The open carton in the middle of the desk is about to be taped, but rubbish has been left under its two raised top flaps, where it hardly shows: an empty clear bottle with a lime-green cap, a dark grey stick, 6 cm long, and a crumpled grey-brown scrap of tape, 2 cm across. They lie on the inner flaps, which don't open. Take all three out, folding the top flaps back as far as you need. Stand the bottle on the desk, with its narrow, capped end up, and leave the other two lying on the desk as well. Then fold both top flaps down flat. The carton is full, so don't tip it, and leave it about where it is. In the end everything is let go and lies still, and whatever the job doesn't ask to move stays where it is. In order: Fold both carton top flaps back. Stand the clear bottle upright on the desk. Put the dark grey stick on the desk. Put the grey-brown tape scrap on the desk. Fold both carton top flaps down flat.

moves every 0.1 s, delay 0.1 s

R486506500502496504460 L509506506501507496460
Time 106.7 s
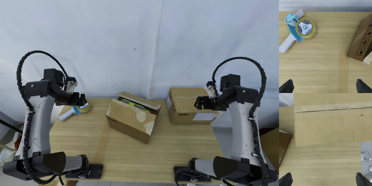C548 R593630346499589546600503498093 L415630349500588547600500500093

R472511500505493507460 L517511512502513492460
R460515500507490511460 L524515516502518489460
R453512502510488513460 L526514519503520487460
R461506505511490512460 L522510517503518488460
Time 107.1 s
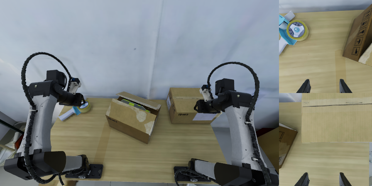C548 R586636344491588547600508504036 L419634352510588546599494490035

R460506507511490513474 L523510517504518488475
R458507508511490513491 L524510516504519488492
R461507507510490512500 L522509514504517489500
R459506506510490513500 L523510515504518488500
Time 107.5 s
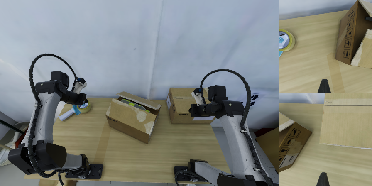C548 R574641343477583551597518516000 L425638357527585545595484474000

R458505507511490514500 L525510515504519487500
R461505506510491513500 L523508513504517488500
R460504506510490514500 L524509513504518488500
R458504507511490514500 L526509513504519487500
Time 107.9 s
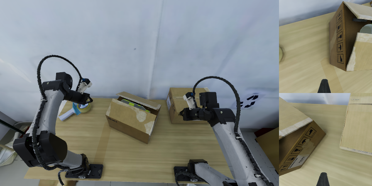C548 R564645343465578552593525525000 L429641361540581542589477461000

R461503506510490513500 L524508512503517488500
R459503506511490514500 L525510512503518487500
R458501507512490515500 L527509511504519486500
R461501506511490514500 L526506509504518487500
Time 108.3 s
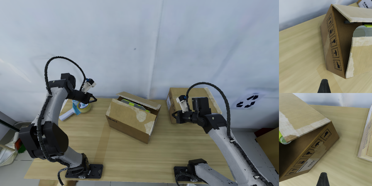C548 R552651342450569552586534537000 L435646366554576537579469446000

R463499506510491513500 L528507511504520486500
R465496507511491513500 L530507513504521484500
R472494506509493510500 L525502510504517487500
R483491505507496508500 L524501508504516487500
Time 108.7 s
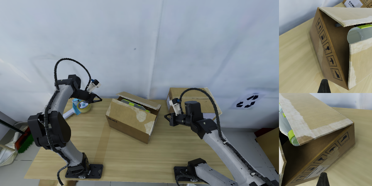C548 R541655342439561551579540546000 L441652371567569527565463433000

R491487505506498506500 L523497505504516487500
R493491503504498504500 L523497506503516487500
R494494500503498503500 L519499503501512488500
R495496499502498503500 L517498499500511489500
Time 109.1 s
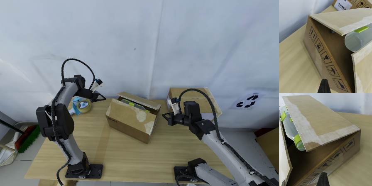C548 R539653344436556553577541549000 L446654376576562520552462423000

R496497499501498502500 L515495498500509490500
R497497499 L515495500500509490500
R498498499 L515497499499508491500
L514498498498508491500
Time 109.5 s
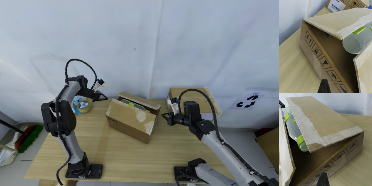C548 R538653344434555552575542550000 L449655377580558515543462418000

L514497498498507491500
L512496498498507491500
L510495496497505492500
L508494495497503493500
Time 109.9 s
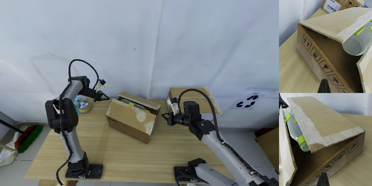C548 R538653343434554552575542551000 L451657379583555511537461415000

L507493494496502494500
L507493495496501495500
L507494495496501495500
L506495496497501496500
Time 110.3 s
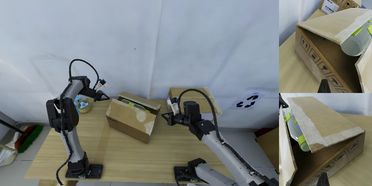C548 R538653343434554552575542551000 L452656378584553509535460415000

L503497497497500497500
L501499499
hold
hold
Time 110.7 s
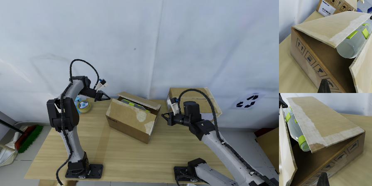C548 R538653343434554552575542551000 L453655378586551508533457416000

hold
hold
R492503506 L510504495
R483506513 L521507490
R475507521 L530506483
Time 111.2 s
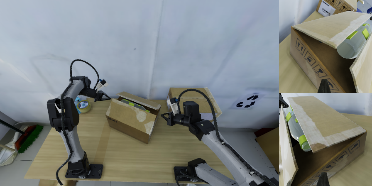C548 R536653343433554551574543552000 L454657377586550507533455417000

R475506528 L533497482504500501500
R487487535504499497500 L516478479509500503500
R499469540506494494500 L499466477511500504500
R509459541506489491500 L488460470512502507500
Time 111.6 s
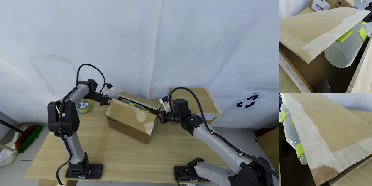C548 R528655349433558547574542553000 L463657371586551505531455416000

R514463535504485488500 L486459463512505509500
R514477527501481486500 L484463457512507511500
R514488522498479485500 L484467455512509512500
R513501512496483488500 L486477461509508510500
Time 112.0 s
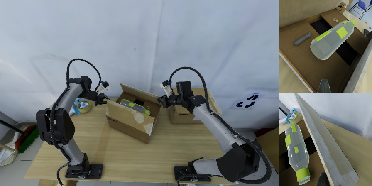C548 R531639365434560545571530563000 L459646363582556509532468411000

R514509510495485488500 L486485462508507510500
R513512507495486490500 L486491464507506509500
R513510512495488490500 L486493465506505509500
R513510511496489492500 L487495466505505508500
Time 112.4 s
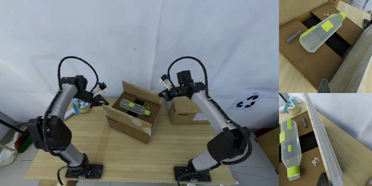C548 R534638371436567537565523573000 L456640354578562509528479406000

R511511508496491493500 L489499470504504508500
R510511505496492495500 L490503474503503507500
R509510504496493496500 L491504477503502506500
R508510504496494496500 L492503480503502506500
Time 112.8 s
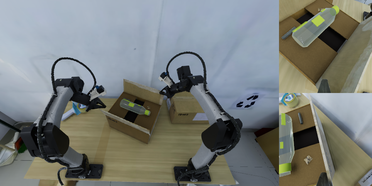C548 R537638376437571532560518578000 L454639348575565510525486404000

R508510504496495496500 L492503481503502506500
R507510504496496497500 L492503482504502506500
R508510505496496497500 L492503482503501506500
R507511504496497498500 L493503485502501505500
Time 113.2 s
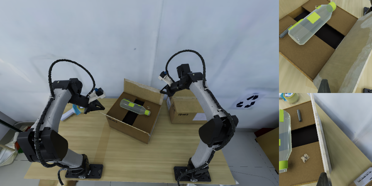C548 R537638378438573529557516581000 L453639345574567511523490403000

R506511502496498498500 L494503488501500504500
R505510500496499499500 L495504491500500504500
R505509499496500499500 L495504492500499504500
R505509500496500500500 L495503492500499504500
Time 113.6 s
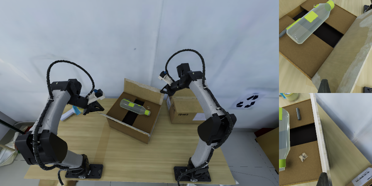C548 R538638378439574528556515582000 L453639343573567511523492403000

R505509500496500500500 L495503492500500504500
R504508500496500500500 L496502494
R502506500 L497502496
R500503499 L498503499
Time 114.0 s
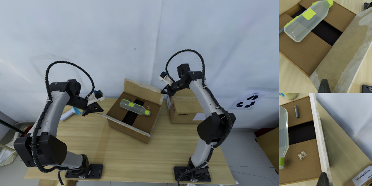C548 R539640379439575526556517581000 L452639341572569511523492403000

L498502500
hold
hold
hold
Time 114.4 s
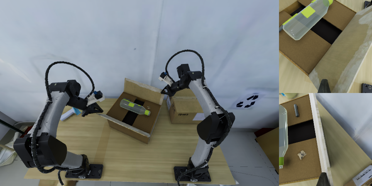C548 R539641379439576525556518581000 L452640341571570511523492403000

hold
R490496488501498499500
R481494477502496497500
R483493478502496497500
R474491478505496495540
R471492481506497495540
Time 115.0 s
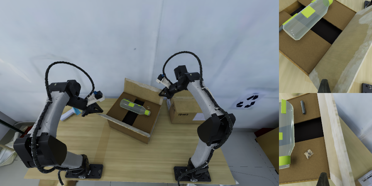C548 R536642374439577521553519583000 L451640341571570511523492403000

R467498480505497493540
R464501482505497493540
R466502484506498493540
R468504486507499494529
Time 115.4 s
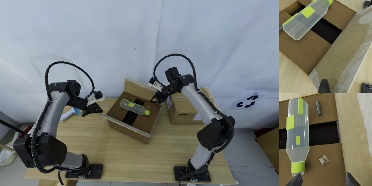C548 R523642366441579518546514588073 L451640341571570511523492403000

R470505487507499494512
R473504490507500495505
R477502493507500496500
R481502495507501496500
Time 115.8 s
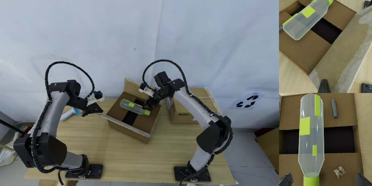C548 R513645360444582517541510590092 L451640341571570511523492403000

R487499498507502497500
R490499499506502498500
R492499500506502498500
R492498499505502498500
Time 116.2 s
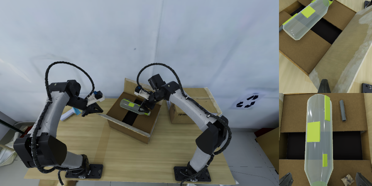C548 R507648357447583518540506592092 L451640341571570511523492403000

R492498498505501499500
R492498499505501499500
R493499499504501499500
R493499499504502499500
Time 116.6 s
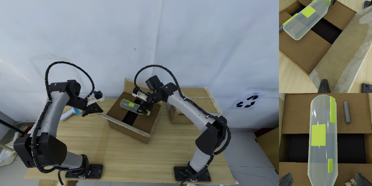C548 R505649355448583518538504592092 L451640341571570511523492403000

R494499500504502499500
R496499501504502499500
R499498502504502499500
R499498503503502499500
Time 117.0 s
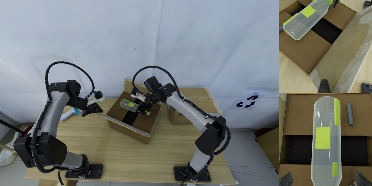C548 R503649355448583518538503593092 L451640341571570511523492403000

R499498502503502499500
R499497502503502499500
R499497502503502500500
R500497502
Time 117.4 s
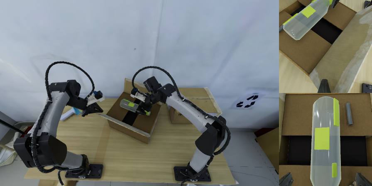C548 R503649355449584520539502592092 L451640341571570511523492403000

R501497501
R501496500
R500495499
R500497499
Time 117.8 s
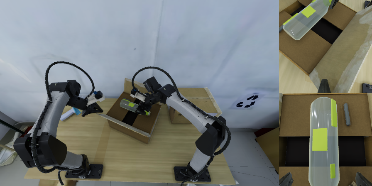C548 R503649356449583522540500592092 L451640341571570511523492403000

hold
hold
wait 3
R495508502
R490516504
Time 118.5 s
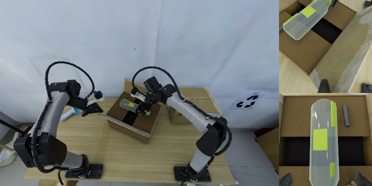C548 R503648355449583522540500592092 L451640341571570511523492403000

R491515504
R489518507
R489520509
R489524510
